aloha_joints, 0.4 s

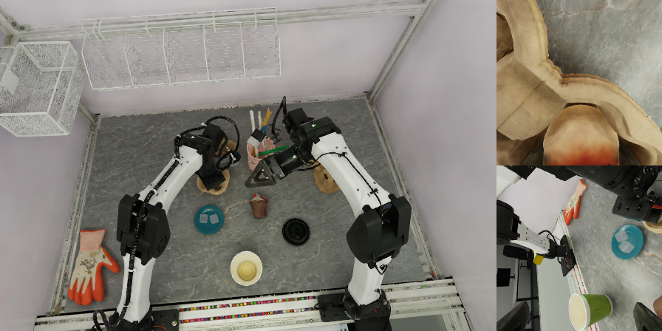R joints 17 115 107 -80 -63 -20, 328 -44 232, -26 86 -44, 47 -28 -83, 90. L joints -26 135 118 -70 1 36, 418 90 49, 2 -4 -100, -89 -46 0, 52. Camera 54 -17 895, 43 -2 -90, -9 -100 -2
[-0.458, 2.350, 2.051, -1.221, 0.025, 0.630, 0.57, 0.304, 2.015, 1.869, -1.391, -1.104, -0.353, 0.99]

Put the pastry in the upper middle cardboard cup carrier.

[-0.451, 2.328, 2.019, -1.174, 0.046, 0.645, 0.55, 0.304, 2.015, 1.869, -1.391, -1.104, -0.353, 1.00]
